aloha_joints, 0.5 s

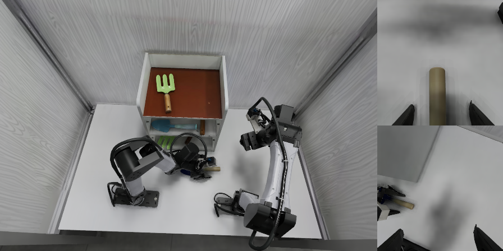R joints -13 66 75 -79 -16 -35, 231 -237 238, 39 19 -90, 42 -91 -1, 84. L joints -51 98 25 30 28 23, 158 -91 14, 4 -80 -60, -100 -6 2, 63. Camera -155 0 976, 50 3 -87, 9 -100 2
[-0.898, 1.718, 0.432, 0.523, 0.492, 0.395, 0.69, -0.231, 1.152, 1.302, -1.372, -0.272, -0.611, 0.91]

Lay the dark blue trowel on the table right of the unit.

[-0.786, 1.317, 0.441, 0.094, 0.554, 0.447, 0.70, -0.167, 1.051, 1.049, -1.310, -0.412, -0.953, 0.77]
